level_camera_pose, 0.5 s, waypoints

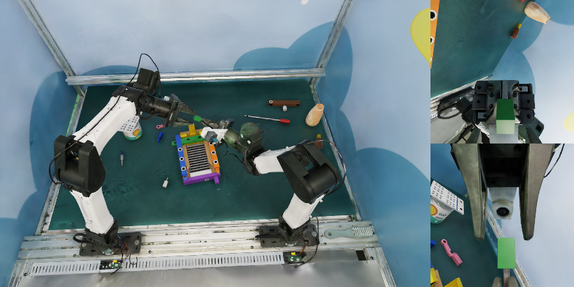R -33 725 552, -82 -5 57, 41 -75 52, 4. L -80 699 548, 87 49 2, 41 -75 53, 34. Camera 946, 0 84 54, 100 0 0
R492681388418495557541425552004 L480675387587549502541425553034

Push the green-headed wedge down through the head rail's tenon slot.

R492682388418496557540425552000 L483679389586550504541426553035
